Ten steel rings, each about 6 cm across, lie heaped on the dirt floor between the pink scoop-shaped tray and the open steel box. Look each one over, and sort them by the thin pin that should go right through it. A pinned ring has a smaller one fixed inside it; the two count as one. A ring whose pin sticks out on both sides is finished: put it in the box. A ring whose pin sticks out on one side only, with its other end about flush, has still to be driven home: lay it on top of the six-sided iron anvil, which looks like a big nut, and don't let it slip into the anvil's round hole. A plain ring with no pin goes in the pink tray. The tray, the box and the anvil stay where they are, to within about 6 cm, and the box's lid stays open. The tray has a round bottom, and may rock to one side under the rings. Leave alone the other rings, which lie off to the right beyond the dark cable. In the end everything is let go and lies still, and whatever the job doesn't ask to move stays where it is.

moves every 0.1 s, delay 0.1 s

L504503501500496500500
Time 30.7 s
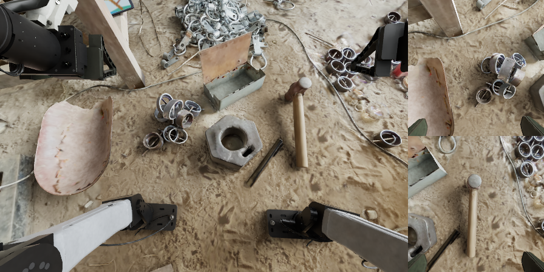C567 R577561308501588548600500499092 L441562310501588547600501496092

L509507502499492500500
L512510503499488501500
L512509503500484501500
L510509502501482502500
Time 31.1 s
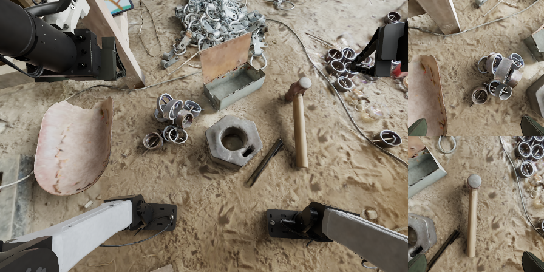C567 R577561308501588548600500499092 L446566311499590544600500502092

L509508502502480502500
L508508502502479502500
L508507502503478502500
L509508503504477503500
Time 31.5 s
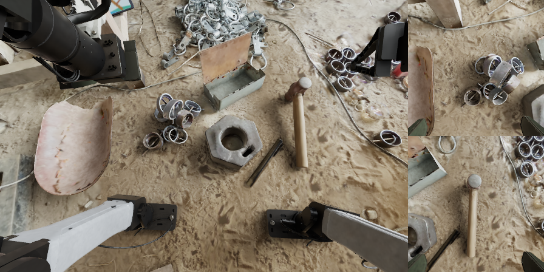C567 R577561308501588548600500499092 L451569312491590543598502517092

L510510505504477503500
L510513507504476503500
L510514507504475503500
L512514507506474503500
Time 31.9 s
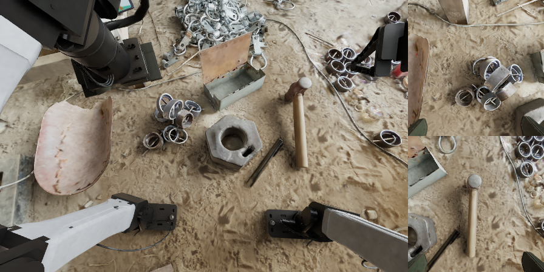C567 R577561308501588548600500499092 L457574313481589541594504535092

L513514507507473504500
L513514508508472504500
L513514508509472504500
L513514506510473504500
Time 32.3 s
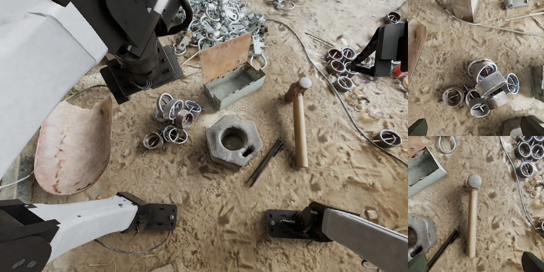C567 R577561308501588548600500499092 L464580315469587539583505555092

L514512506511473504500
L514511506512474505500
L515510508514474504500
L516508511516476504500
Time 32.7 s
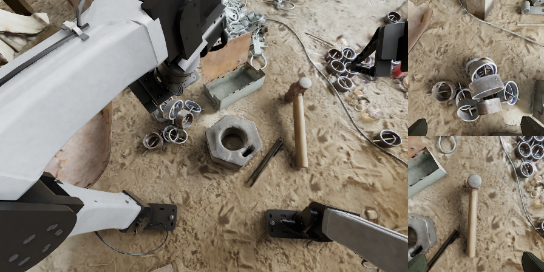C567 R577561308501588548600500499092 L470587316456583534568506573092

L516508511516477503500
L515516510513480504500
L512521509511484504500
L508518507509488503500
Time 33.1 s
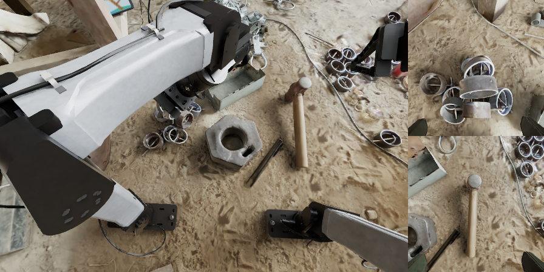C567 R577561308501588548600500499092 L475594317446578531553503584092

L504516505506493503500
L502516504504496503500
L500517502501499504500
L500516502500500504500
